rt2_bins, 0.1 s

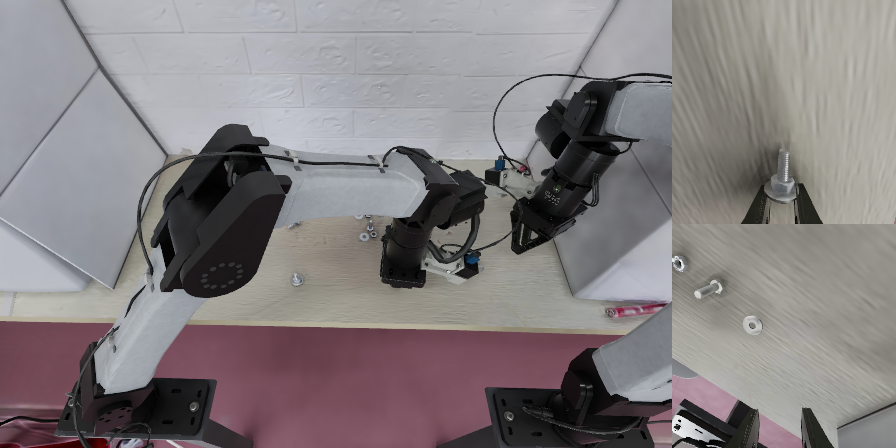R 248 -288 76, -18 14 -97, 55 -81 -22, 28. L 209 -82 15, 0 0 -100, -99 12 0, 17. Camera -85 12 569, 60 3 -80, 3 -100 -1

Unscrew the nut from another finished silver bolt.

0 128 128 128 128 128 128 178 128 128 128 128 128 128 211
